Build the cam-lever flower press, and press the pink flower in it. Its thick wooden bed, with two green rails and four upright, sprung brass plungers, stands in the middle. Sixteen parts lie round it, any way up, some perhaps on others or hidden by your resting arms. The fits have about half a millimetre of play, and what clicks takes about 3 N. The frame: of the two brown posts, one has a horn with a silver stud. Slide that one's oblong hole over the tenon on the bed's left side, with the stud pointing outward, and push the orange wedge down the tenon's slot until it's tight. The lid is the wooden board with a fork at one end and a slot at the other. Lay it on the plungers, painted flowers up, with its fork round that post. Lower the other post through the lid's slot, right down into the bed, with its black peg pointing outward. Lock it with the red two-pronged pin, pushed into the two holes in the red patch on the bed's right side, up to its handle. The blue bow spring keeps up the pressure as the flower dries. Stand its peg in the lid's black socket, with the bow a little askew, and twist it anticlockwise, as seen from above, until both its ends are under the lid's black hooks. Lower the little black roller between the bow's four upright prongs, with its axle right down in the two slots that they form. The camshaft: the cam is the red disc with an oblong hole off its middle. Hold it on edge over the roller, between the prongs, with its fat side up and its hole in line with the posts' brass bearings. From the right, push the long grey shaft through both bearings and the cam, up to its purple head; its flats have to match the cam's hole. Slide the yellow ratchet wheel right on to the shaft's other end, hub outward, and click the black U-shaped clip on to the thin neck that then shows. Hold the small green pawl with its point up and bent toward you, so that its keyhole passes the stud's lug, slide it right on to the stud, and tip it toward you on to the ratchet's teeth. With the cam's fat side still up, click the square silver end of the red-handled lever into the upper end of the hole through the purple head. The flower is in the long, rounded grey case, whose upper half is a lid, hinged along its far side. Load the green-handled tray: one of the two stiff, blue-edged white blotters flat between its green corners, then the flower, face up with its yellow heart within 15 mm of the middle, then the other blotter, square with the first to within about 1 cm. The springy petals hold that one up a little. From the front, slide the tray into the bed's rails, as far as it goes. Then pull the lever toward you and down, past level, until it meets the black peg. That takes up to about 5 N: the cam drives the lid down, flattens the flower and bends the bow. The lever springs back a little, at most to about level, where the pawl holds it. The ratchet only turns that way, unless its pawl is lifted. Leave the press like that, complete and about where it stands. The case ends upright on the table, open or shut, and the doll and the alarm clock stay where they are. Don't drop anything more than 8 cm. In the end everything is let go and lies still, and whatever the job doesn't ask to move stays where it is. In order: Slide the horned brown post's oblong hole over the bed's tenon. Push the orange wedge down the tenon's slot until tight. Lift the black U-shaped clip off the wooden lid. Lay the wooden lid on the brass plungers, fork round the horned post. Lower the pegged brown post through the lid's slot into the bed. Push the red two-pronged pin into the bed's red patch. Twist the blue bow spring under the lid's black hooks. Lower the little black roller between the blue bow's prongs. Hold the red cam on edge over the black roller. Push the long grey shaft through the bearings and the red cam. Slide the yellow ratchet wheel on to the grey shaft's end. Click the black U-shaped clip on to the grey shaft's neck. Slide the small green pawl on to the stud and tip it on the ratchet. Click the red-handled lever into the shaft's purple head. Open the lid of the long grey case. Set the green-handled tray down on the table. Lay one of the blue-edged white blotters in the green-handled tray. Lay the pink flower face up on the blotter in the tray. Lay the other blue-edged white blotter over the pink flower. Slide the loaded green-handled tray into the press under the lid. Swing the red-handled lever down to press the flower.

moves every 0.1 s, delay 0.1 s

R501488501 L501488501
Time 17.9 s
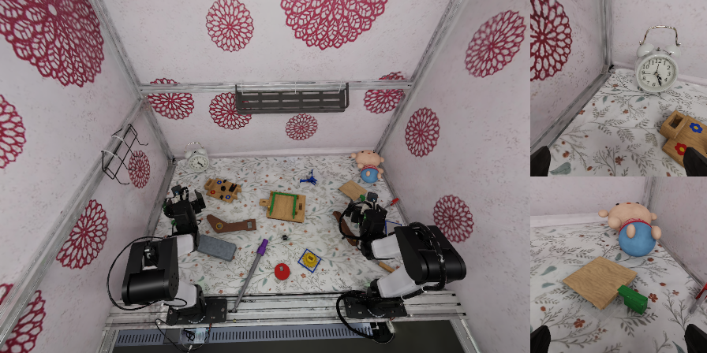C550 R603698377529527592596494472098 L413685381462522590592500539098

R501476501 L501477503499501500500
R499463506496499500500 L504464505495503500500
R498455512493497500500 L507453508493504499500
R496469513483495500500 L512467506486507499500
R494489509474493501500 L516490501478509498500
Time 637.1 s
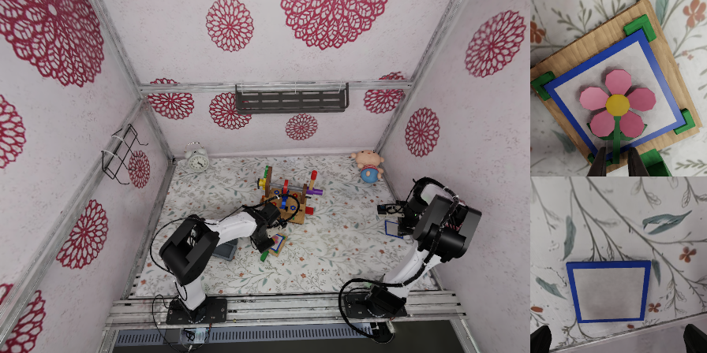C550 R639714358502600504528495596096 L498719340516598508552499414017

R495523495497499503500
R495522495497499503500
R495524494496500503500
R495525493496499503500
R495522493496499503500
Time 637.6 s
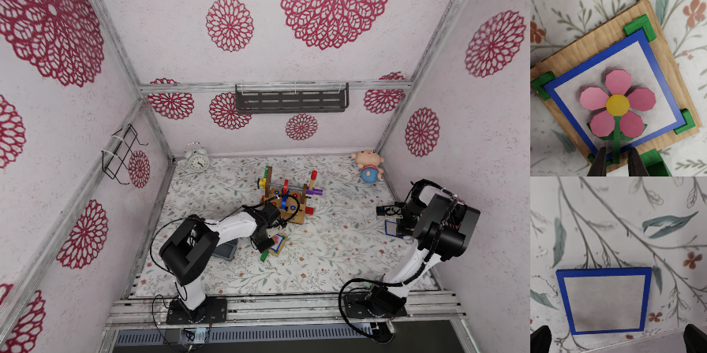C550 R640717358502600505528495596096 L498719340516598508552499414017

R494519493496500503500
R495516494496499503500
R494516493496500503500
R494516492496500504500
R494515492496500504500
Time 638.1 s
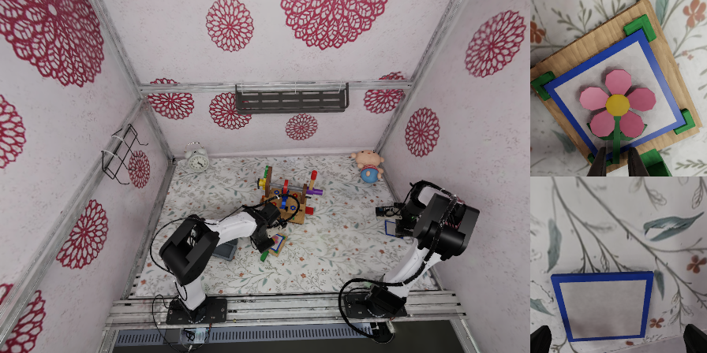C550 R640718358502600505528495596096 L498719340516598508552499414017

R495513493496500503500
R497508496
R498503498
R499500500
hold
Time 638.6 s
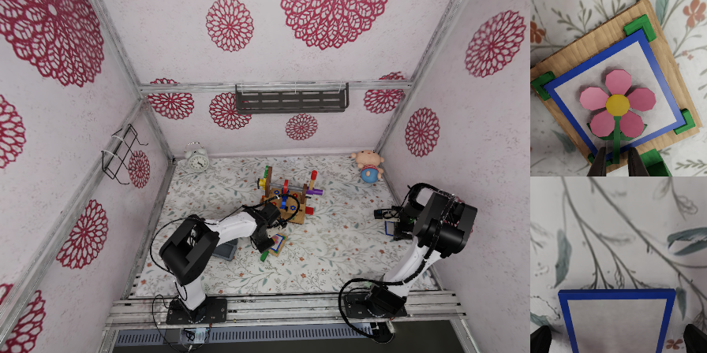C550 R638722357500600501528499596096 L498719340516598508552499414017

hold
hold
R500499500500500500460
R500499500500500500460
R500499500500500500460
R500499500500500500460
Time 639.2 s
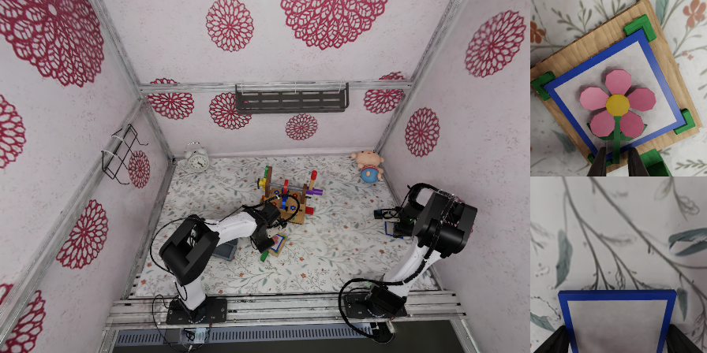C550 R638722357500600501528499596069 L498719340516598508552499414017

R500499500500500500460
R500499500500500500460
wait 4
R497487501 L499489500
R494474502500499500490 L499479501
R481472508501498500490 L494474505501497499500
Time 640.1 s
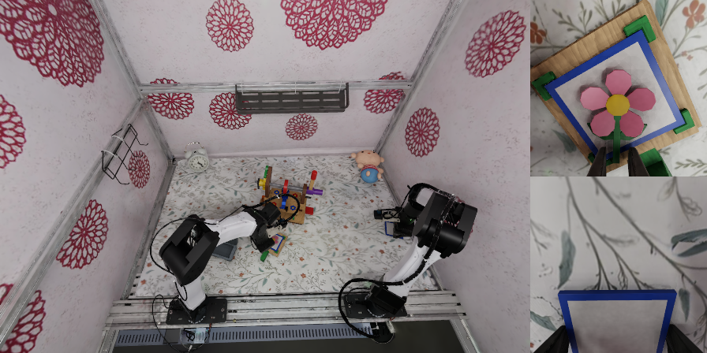C550 R638721356499600500528501596069 L498718341516598508552499414017

R470473514503498499490 L489472507502495498500
R460478516504497499490 L485472508502494497500
R457481513505500500490 L480473511502492496500
R457483508505503501490 L477474514503491495500
R456483504505504502490 L474474517504489494500
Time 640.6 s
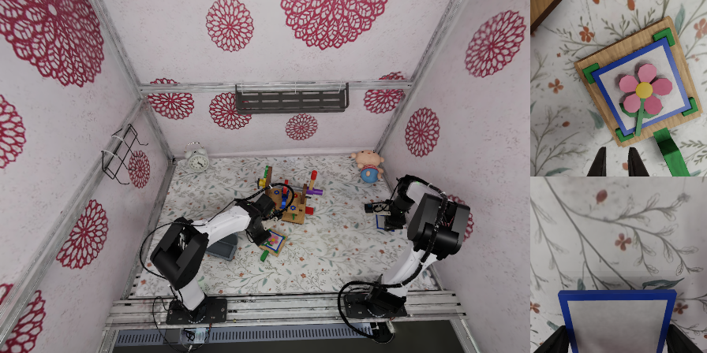C550 R624714361499600503524497597069 L492710346518598512560499420017

R467486504504504501490 L481479512504492495500
R467486502505504502490 L480480510504492495500
R464486500505505503490 L477481509504492494500
R457484498506505504490 L470479511504490494500
R466485501506504503490 L476483507503492495500
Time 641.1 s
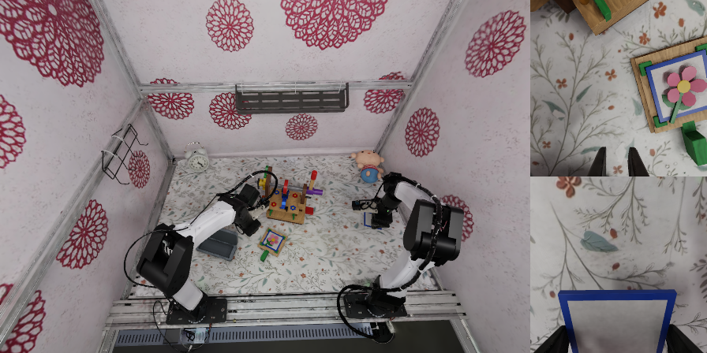C550 R609709362497600508526493596069 L483702354523595522571499430017

R466486499505505504490 L477485504503493496500
R465487496505505505490 L475486502503493495500
R457486493505505506490 L469483504505491495500
R465487494505504505490 L475485502504493496500
R466486493505505505490 L477485501505493496500
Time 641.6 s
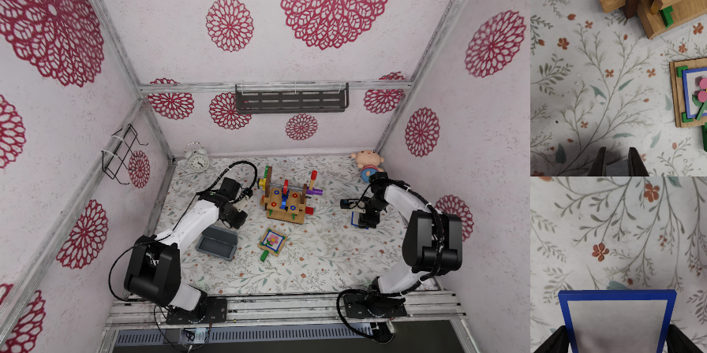C550 R594705360492599513529490595069 L471695359524592531581498441017

R465488490504505506490 L475486500504493496500
R459487487504505507490 L468484501505491496500
R467488491504504507490 L475486500505493497500
R468488489503505507490 L478487497505494497500
R466489486502505508490 L477488495505494497500
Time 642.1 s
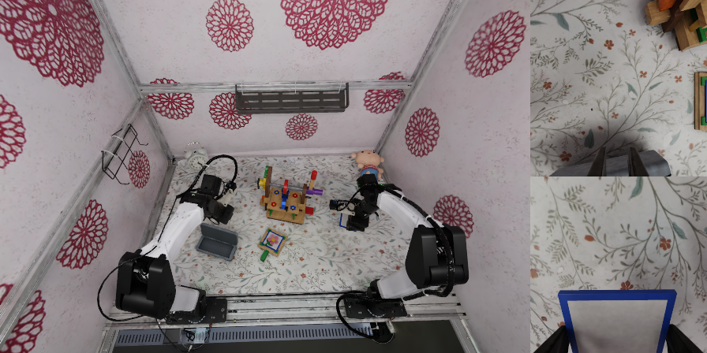C550 R582701356486598516534490594069 L461689361524589540587498451017

R460489481502504509490 L470486496506491496500
R468489485502504508490 L477488496505493497500
R468489485501505508490 L484490495504496498500
R466490485500505507490 L488493495503497498500
R459490481499504508490 L484493494504496498500
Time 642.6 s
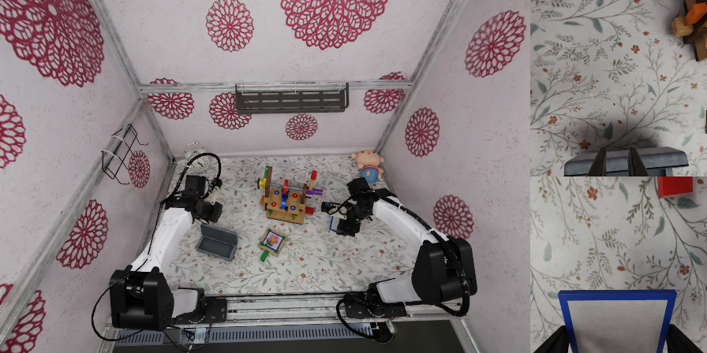C550 R568698349479596516536493593069 L451684362522585547592498462017

R468491485500504507490 L487494494504497499500
R468491489499506506490 L495496494
R465491491497506505490 L501499496
R457489491496505504490 L502501496
R466489497498505504490 L502501496
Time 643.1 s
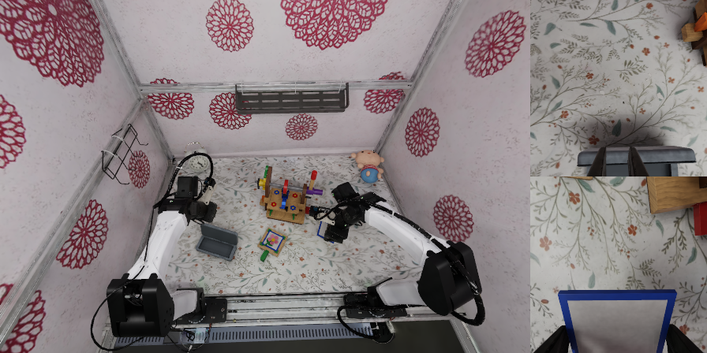C550 R554695341475596511538500592069 L448682361520584551594498465017

R465491504497506501490 L502501496
R462493508497506499490 L502500497
R454494510496505497490 L501498499
R465495509499505498490
R468499511499506496490
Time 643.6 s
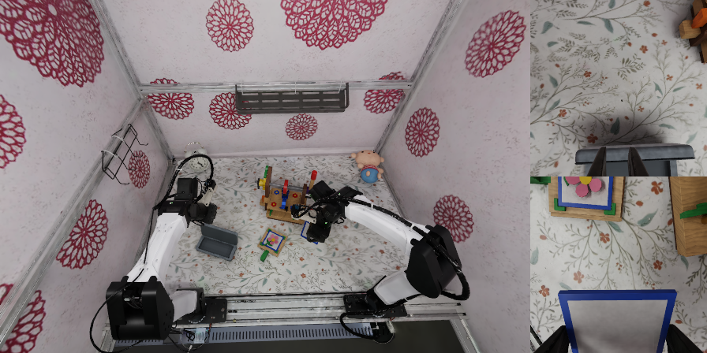C550 R538694341476597504540506591069 L448683360521584551593498464017

R468503512499506494490
R459507515499504492490
R468506512501503494490
R471508509502504493490
R471510507502504493490
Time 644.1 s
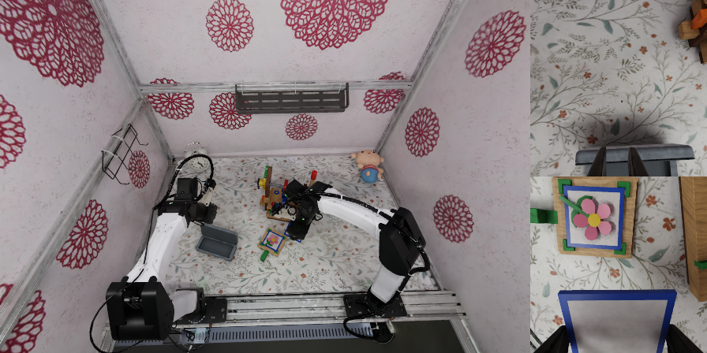C550 R526697343485599500544507589069 L448682360521583551593498464017

R461513509502503492490
R469512507502503494490
R473514505503503493490
R477513503503503494490
R474514504504502494490
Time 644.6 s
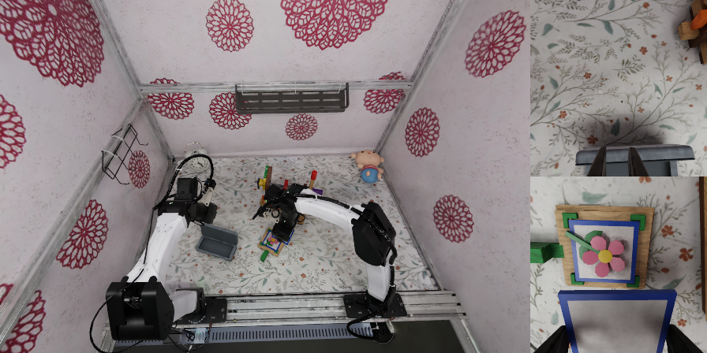C550 R514703344494600499546504589069 L448682360521583551593498464017

R479513502503502495490
R485512503503502496490
R489510504504502498490
R490510505504501499490
R490508505504500499490
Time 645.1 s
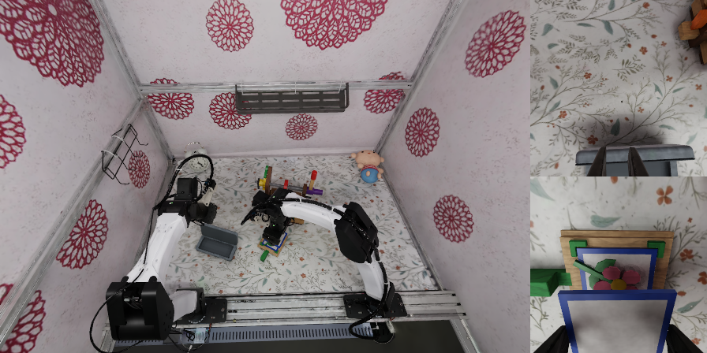C550 R508709343499600498548502588069 L448682360521583551593498464017

R490509506504500500490
R490509507504500501490
R490509507505500501490
R491510506505499501490
R492510505504499501490
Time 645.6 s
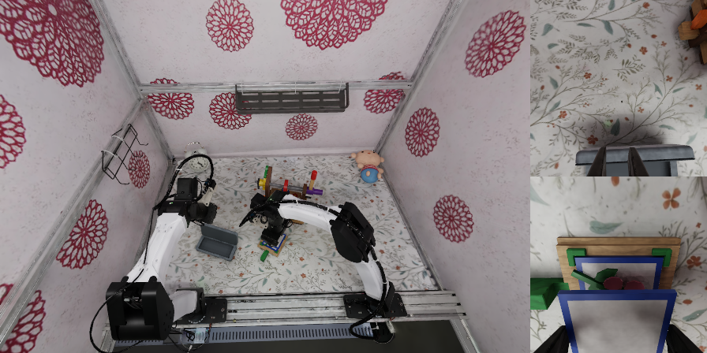C550 R507711343500600499548501588069 L448682360521583551593498464017

R494509504503499500490
R496508504
R497507503
R496506503503500500490
R496504504503500500490
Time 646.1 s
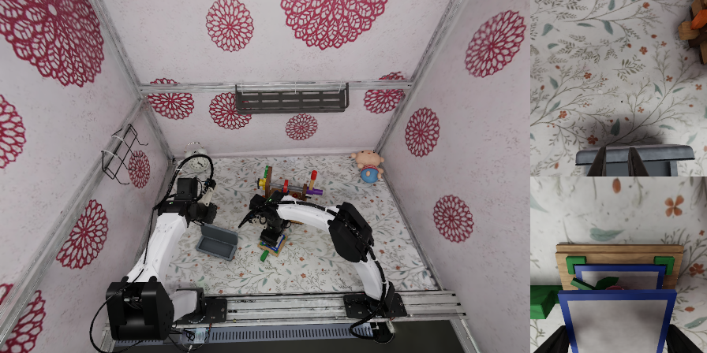C550 R506713343499600499548501588069 L448682360521583551593498464017

R497504503
R498504502
R499502501
hold
hold
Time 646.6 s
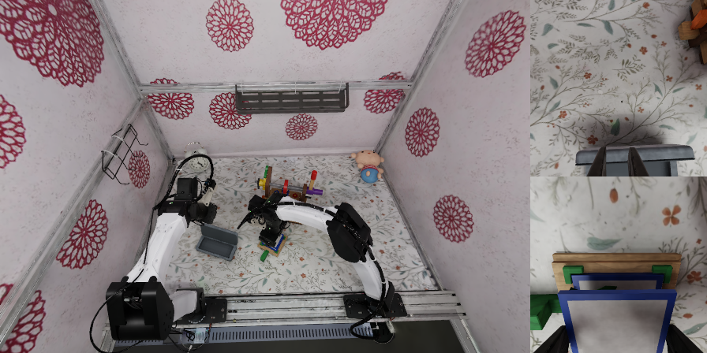C550 R505714344499600502548499588069 L448682360521583551593498464017

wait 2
R502500499
R503500499
R503502500
R501502501
R499503502
R498505502
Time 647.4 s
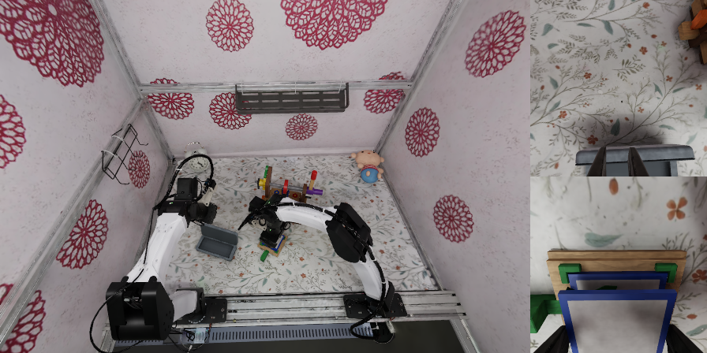C550 R506715344500600501548499588069 L448682360521583551593498464017

R499504501
R499503501
R499502501
hold
hold
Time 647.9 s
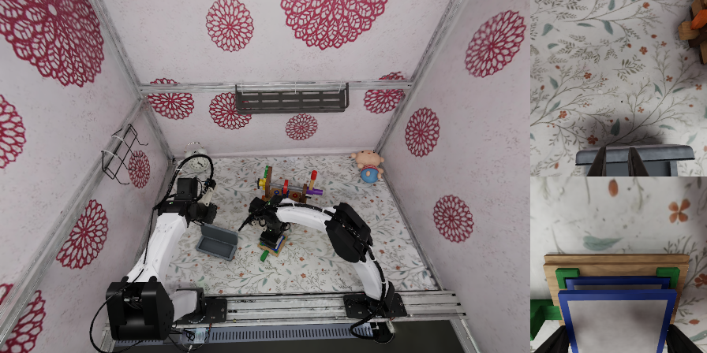C550 R506716344500600502548499588069 L448682360521583551593498464017

hold
hold
R500500500500500500514
R500500500500500500514
R500500501500500500513
hold
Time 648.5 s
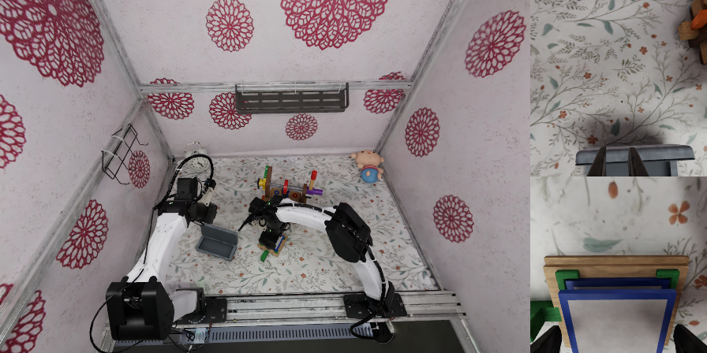C550 R506716344500600502548499588082 L448682360521583551593498464017

hold
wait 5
R501489501 L512504495500501501531
R503479502 L524506490500501502531
R508473505500501502500 L534510486502502503516
R512471507501502504500 L535510487504500503500
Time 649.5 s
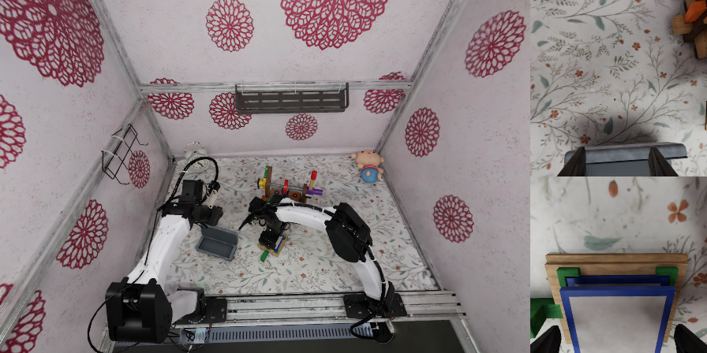C550 R506715344500600501548499588082 L455685357522584549591499459047

R517470508501502505500 L530511490505498502500
R526468510503503509500 L529512492506497502500
R532470509504503511500 L529512493507496501500
R536474510505504513500 L531513493508496500500
R534476511507503515500 L530513492509496499500
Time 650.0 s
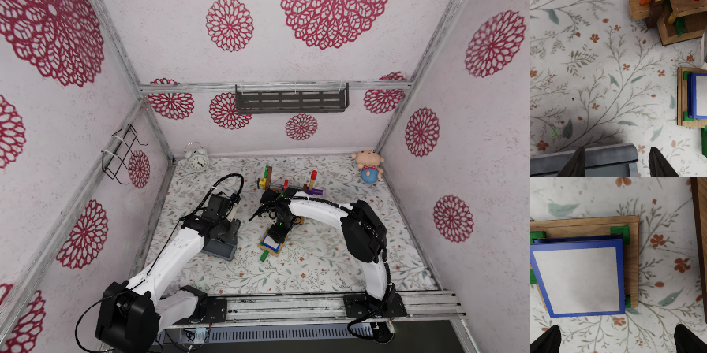C550 R518708348495600503555500584082 L471693349523584550589503454047

R532479510509503516500 L529513492510496497500
R531481509510502516500 L529512492511496497500
R530482508511502516500 L528511490512496495500
R530484507512503516500 L528510489512496493500
R531486505513503515500 L527511487512495492500
